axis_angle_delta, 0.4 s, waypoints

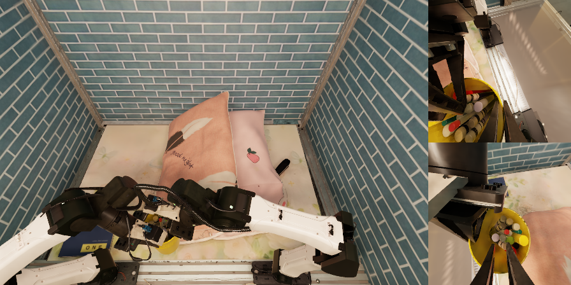R 89 66 280, 9 69 -72, 99 -15 -2, 20. L 39 97 256, -22 -63 -75, -94 34 0, 8. Camera -118 -61 883, 64 -1 -77, -1 -100 0

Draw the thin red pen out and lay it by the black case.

right position: 1.2 1.2 -0.4; rotation: 0.34 -0.10 -0.94 8.2; gripper: 2.0
left position: 0.3 -0.5 0.7; rotation: -0.85 -0.52 -0.10 2.9; gripper: 0.0
